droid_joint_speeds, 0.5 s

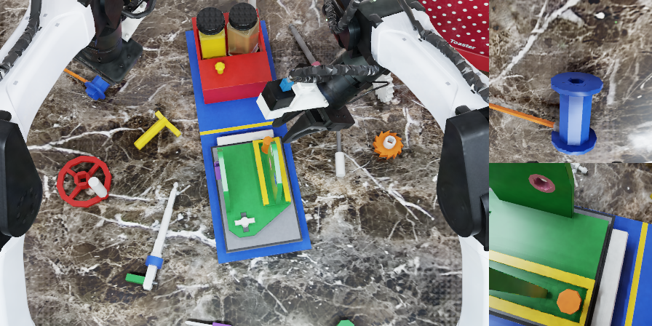R joints 19 127 103 -71 -44 -97, 349 -60 86, -29 63 -72, 91 41 -1, 27. L joints -15 127 111 -65 -15 18, 461 222 89, 21 21 -95, -50 -82 -29, 40. Camera 1 -2 853, 36 1 -93, 0 -100 -1

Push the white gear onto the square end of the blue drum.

[0.00, -0.01, 0.00, 0.00, -0.01, 0.00, 0.72, 0.06, 0.05, -0.21, 0.31, 0.05, 0.13, 0.56]
